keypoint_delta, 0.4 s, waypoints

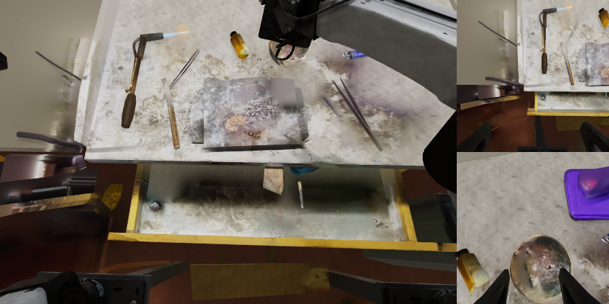R 125 409 455, 21 70 68, 95 0 -30, 54. L -295 199 182, 1 89 46, 100 -1 -1, 95. Camera 514, -2 93 36, 100 2 0

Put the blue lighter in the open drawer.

R588514525600486497563490423 L500500500505500500496500500
